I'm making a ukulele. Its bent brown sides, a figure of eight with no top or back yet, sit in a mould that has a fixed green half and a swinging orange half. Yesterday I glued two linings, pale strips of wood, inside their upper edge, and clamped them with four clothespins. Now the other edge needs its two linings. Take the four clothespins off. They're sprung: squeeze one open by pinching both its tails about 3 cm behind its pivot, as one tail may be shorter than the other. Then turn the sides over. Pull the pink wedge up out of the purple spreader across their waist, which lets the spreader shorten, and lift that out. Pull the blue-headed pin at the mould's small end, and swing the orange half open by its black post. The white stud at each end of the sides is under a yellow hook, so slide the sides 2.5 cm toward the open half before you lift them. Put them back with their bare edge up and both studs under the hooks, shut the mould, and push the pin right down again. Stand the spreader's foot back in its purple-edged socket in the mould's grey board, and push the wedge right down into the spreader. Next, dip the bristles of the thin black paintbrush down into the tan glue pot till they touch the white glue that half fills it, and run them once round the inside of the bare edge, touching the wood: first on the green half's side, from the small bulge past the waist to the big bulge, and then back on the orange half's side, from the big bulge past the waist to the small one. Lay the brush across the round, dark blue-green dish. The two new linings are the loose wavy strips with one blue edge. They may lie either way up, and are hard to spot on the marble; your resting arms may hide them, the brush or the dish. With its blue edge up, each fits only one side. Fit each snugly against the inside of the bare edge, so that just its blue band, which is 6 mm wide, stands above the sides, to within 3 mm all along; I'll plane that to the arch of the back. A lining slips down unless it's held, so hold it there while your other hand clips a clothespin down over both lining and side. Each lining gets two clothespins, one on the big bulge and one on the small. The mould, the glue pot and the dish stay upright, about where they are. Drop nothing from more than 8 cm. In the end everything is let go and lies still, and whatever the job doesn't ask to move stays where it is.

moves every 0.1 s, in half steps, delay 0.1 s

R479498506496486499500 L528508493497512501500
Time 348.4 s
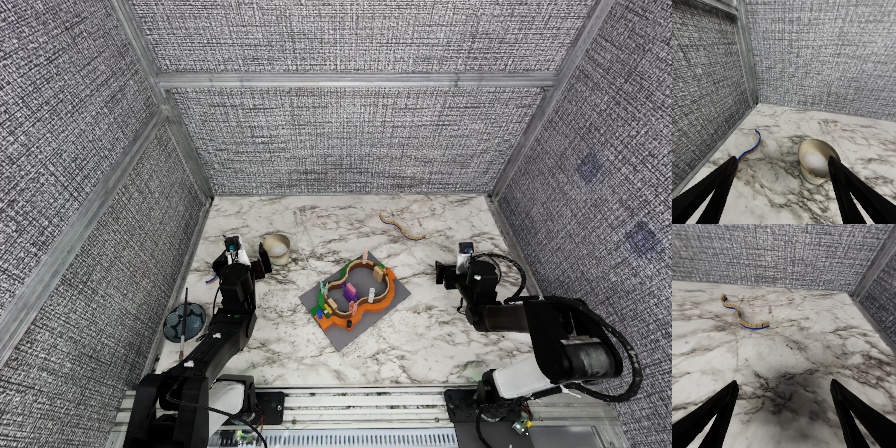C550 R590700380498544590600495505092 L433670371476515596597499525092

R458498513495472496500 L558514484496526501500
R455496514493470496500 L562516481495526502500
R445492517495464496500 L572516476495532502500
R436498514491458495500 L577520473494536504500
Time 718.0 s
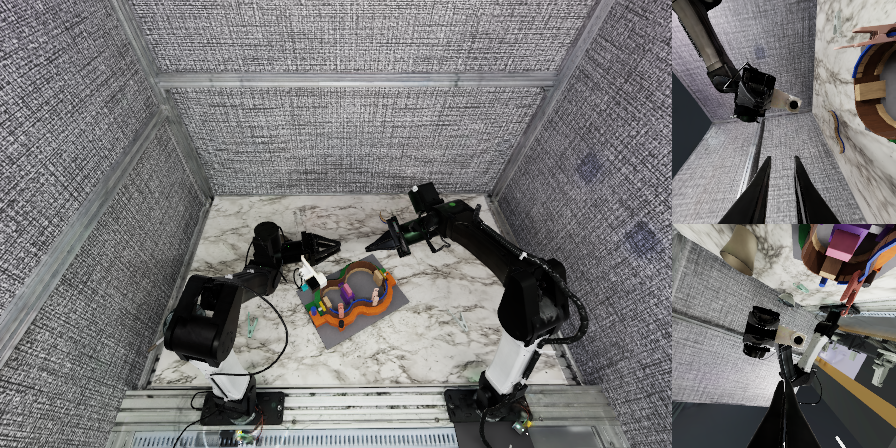C550 R518654361407530479533540414000 L501660368599501516496599515022

R501504504
R499504504
R499502504
R507520523515502493522
R514536545530504485522
R520552564544504477516
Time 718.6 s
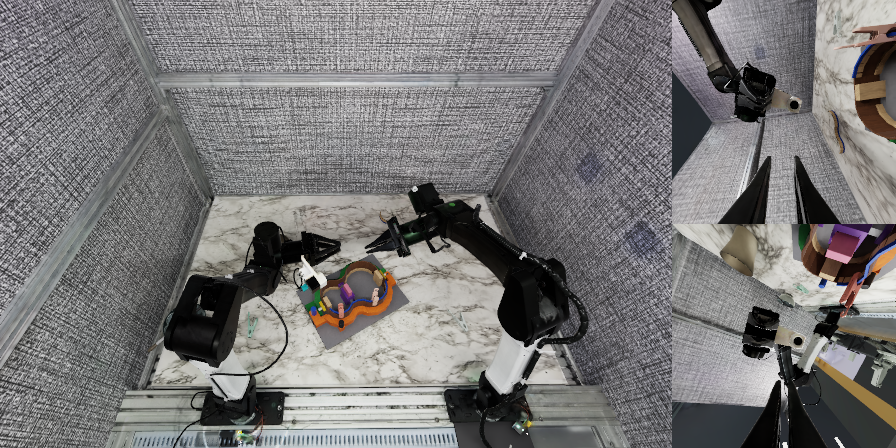C550 R518656361408533480534543416020 L501660368599501516496599515022

R527556577550504473500
R532556581553502469500
R536556580553500468500
R537558578554496466500
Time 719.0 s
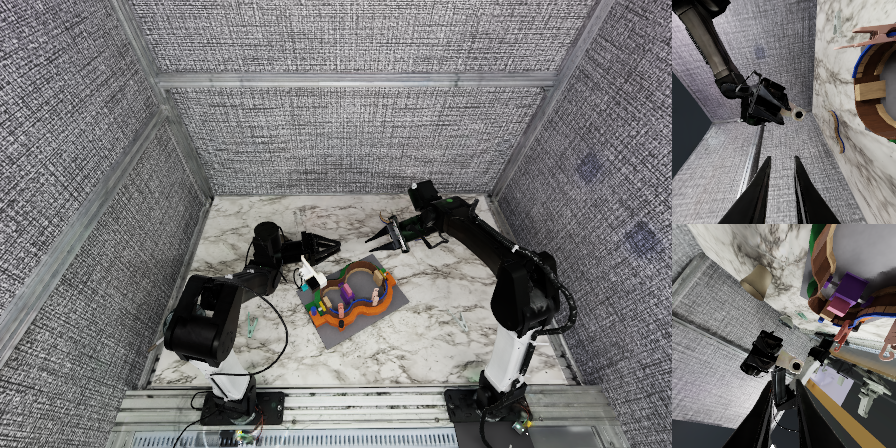C550 R521664371412547489539557427021 L501660368599501516496599515022

R541560578553496463500
R543560578553494461500
R545558577552492461500
R549556580550490460500
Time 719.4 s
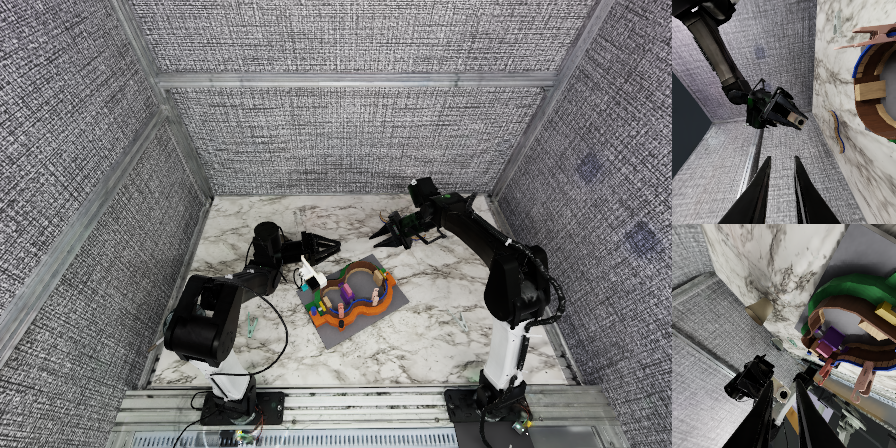C550 R526673381421561499551565443021 L501660368599501516496599515022

R551556581548488457500
R553556580547488457500
R556556578545486454500
R558554577543484454500
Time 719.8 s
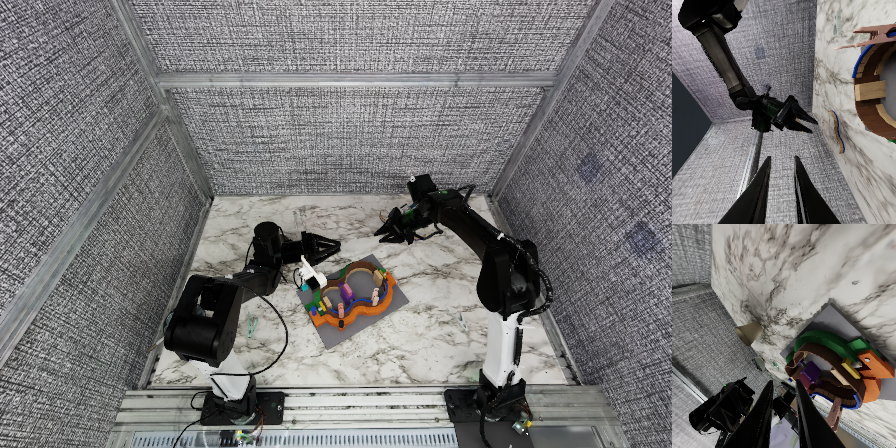C550 R531682391433574509566565461021 L501660368599501516496599515022

R560552578542484451500
R563552576540482450500
R563550575537482449500
R566550573535480448500
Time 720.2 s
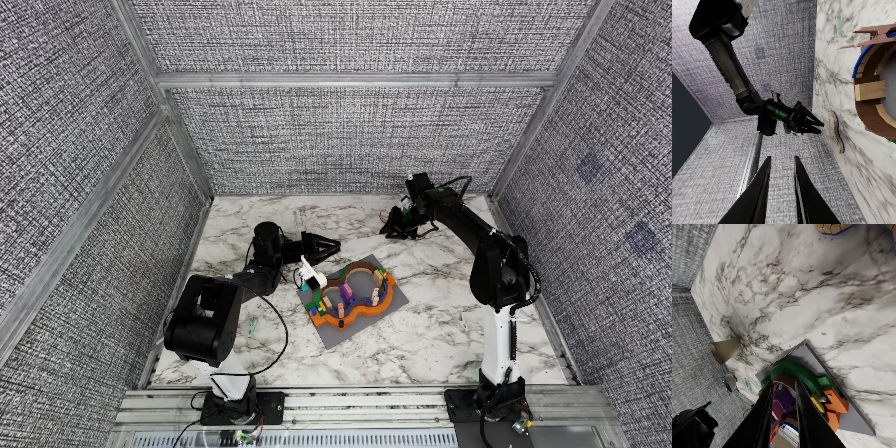C550 R538690400448584517581555480021 L501660368599501516496599515022

R568548572533480448500
R571548571529478447500
R571546569527478446500
R556532553521484458500
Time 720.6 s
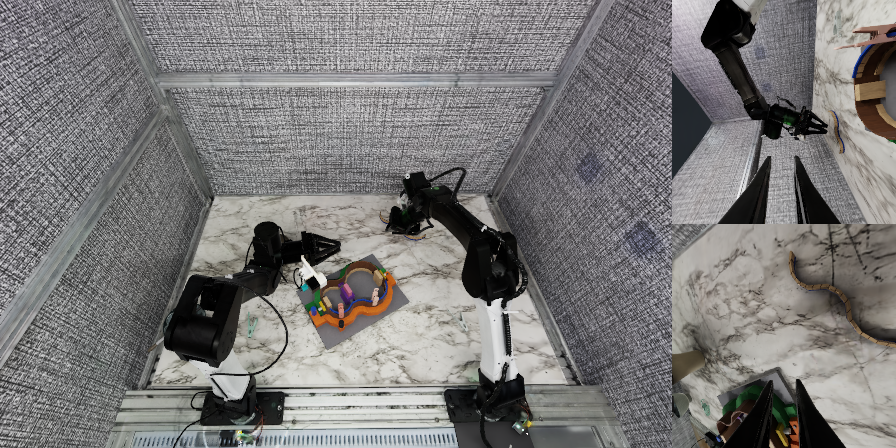C550 R545697410465590525593537497021 L501660368599501516496599515022

R555528544517486462500
R551524543515488463500
R550522547515488463500
R543518536512492472500
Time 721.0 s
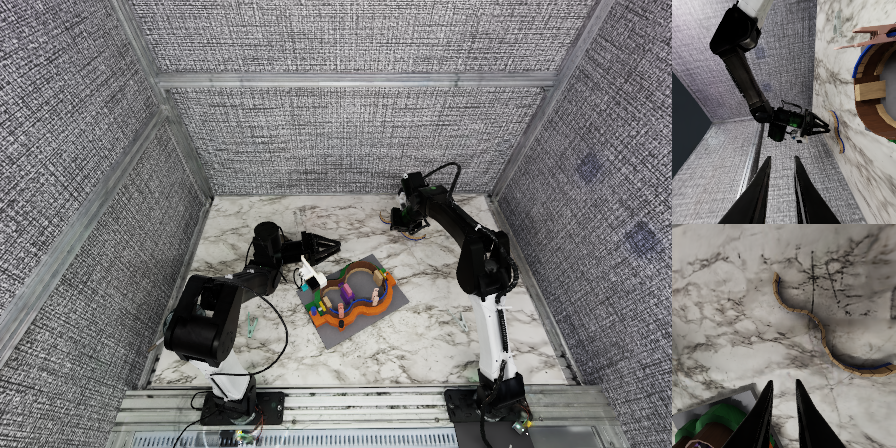C550 R550702415476593529597522507021 L501660368599501516496599515022

R543518529509494474500
R540514526506496477500
R536516529506496477500
R535516527505496479500
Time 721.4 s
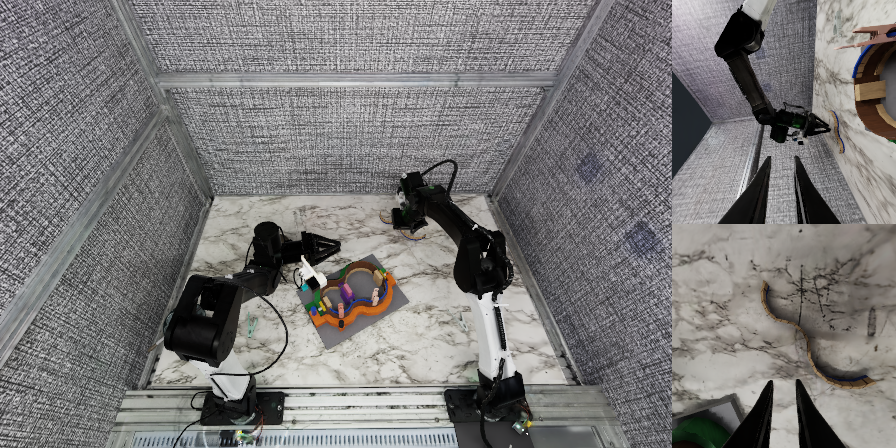C550 R553704418483594531598513512021 L501660368599501516496599515022

R535516522505496480500
R533512522505498480500
R532510524506498481500
R530508523506500483500
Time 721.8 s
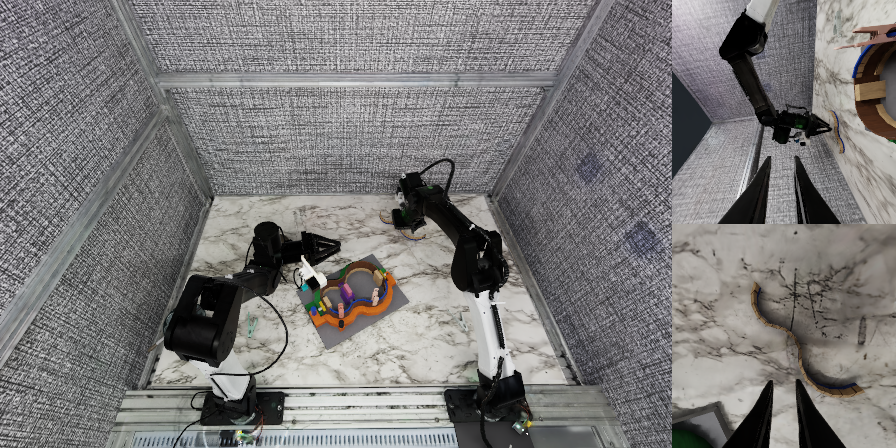C550 R555706419489594531598507516021 L501660368599501516496599515022

R526508517505502487500
R522506516503502491500
R521504513503504492500
R519502513504504493500
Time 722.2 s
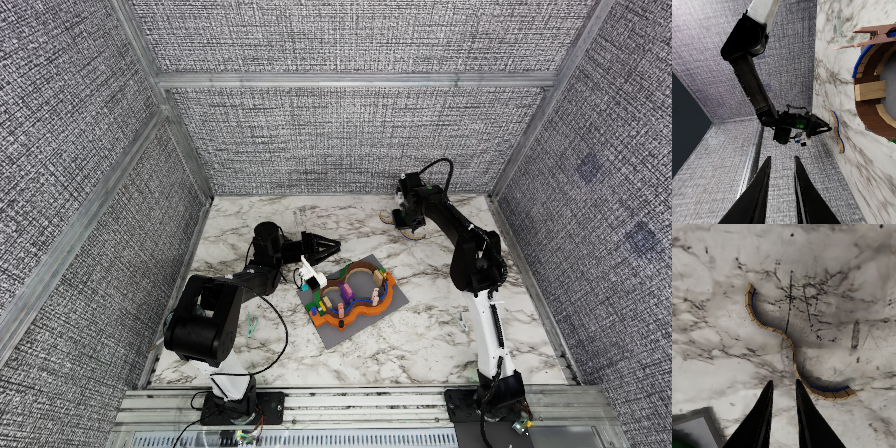C550 R556706420491594532598504518021 L501660368599501516496599515022

R519504513502504494500
R519504513502504494500
R515502512504504495500
R511502506
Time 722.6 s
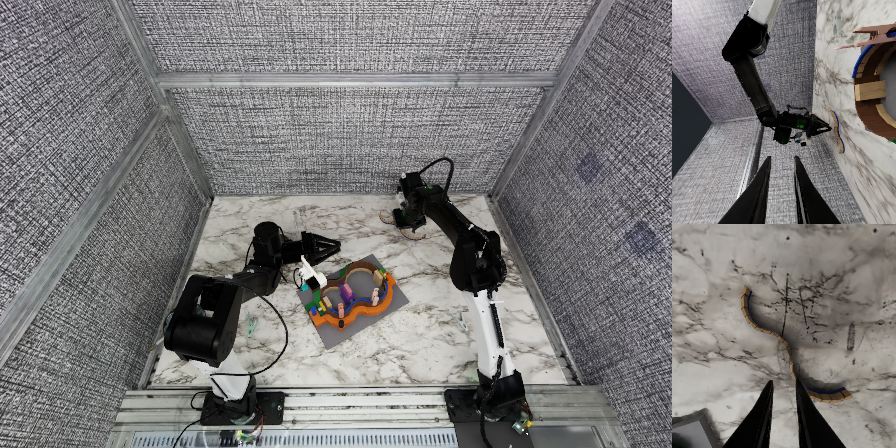C550 R558707421493594533599502517021 L501660368599501516496599515022

R503500503
hold
hold
hold
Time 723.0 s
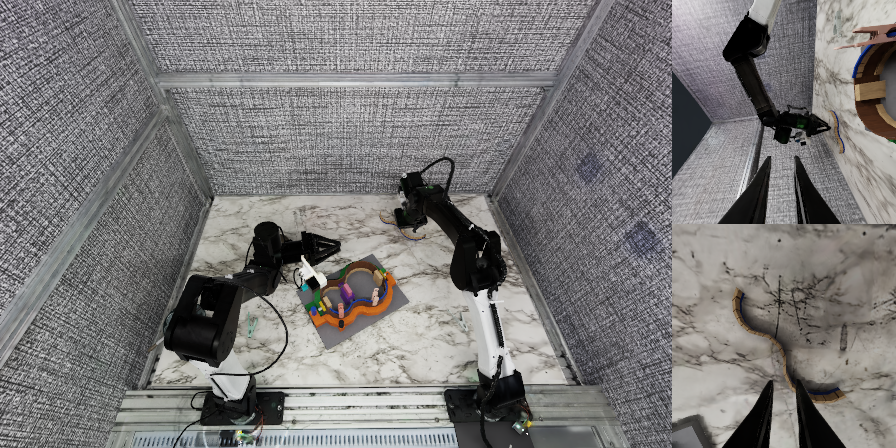C550 R559706422494594534599500516021 L501660368599501516496599515022

hold
R497502497
R497502497
hold
